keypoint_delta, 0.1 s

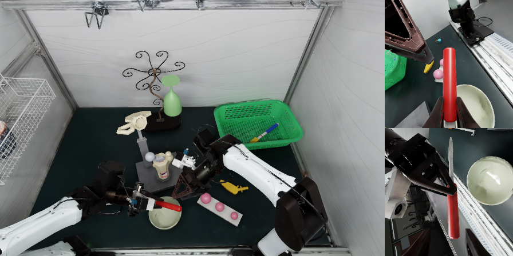R -40 672 293, -72 56 -42, 48 83 29, 45. L -110 717 286, 91 41 -3, -22 41 -88, 18. Camera 878, 0 76 65, 100 0 0

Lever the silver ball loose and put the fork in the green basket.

R500500500502504500497496497 L500495500506491518498505486
